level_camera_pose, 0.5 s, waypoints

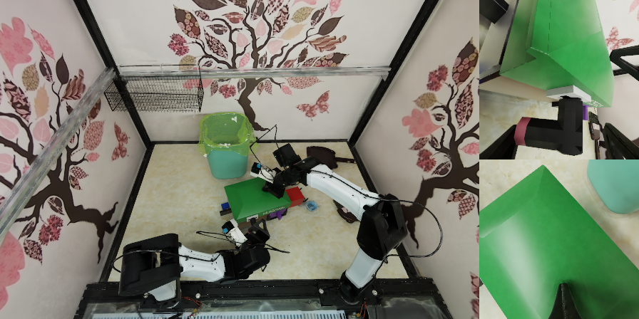R 92 731 462, -51 84 18, 35 1 93, 0. L 52 796 326, 31 38 87, 52 -83 18, 86. Camera 889, -1 76 64, 100 1 0
R523683365449584518535501593000 L513699332531538587552417518086

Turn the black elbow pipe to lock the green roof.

R524689364454588513536504593000 L510701331504555584583452527086
